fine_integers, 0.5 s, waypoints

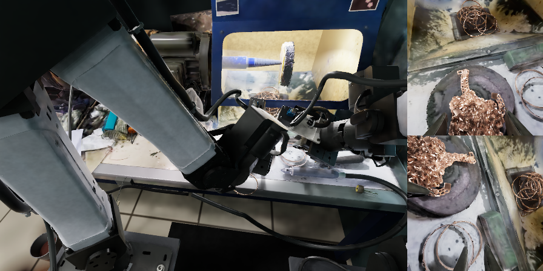R 304 -132 41, 53 44 -72, 85 -30 44, 15. L 277 -23 41, 79 -20 -58, -24 -97 0, 60. Camera -77 -1 430, 69 18 -70, 17 -98 -9
30352,-13216,4149,22444,18597,11683,1531,27734,-2320,4093,26760,-3276,13814,5983

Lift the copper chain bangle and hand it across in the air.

30351,-13217,4145,22503,18402,11709,1512,28045,-2252,4740,26638,-3011,14321,5452
